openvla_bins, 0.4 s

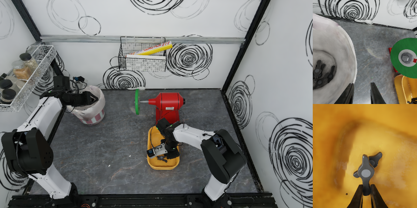R 55 271 869, -13 68 72, -30 -72 62, 13. L -332 -25 879, 45 -2 89, 88 -15 -45, 26. Camera 883, 1 -64 -76

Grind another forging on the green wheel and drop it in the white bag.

107 95 128 147 123 144 0 148 143 125 125 152 128 77
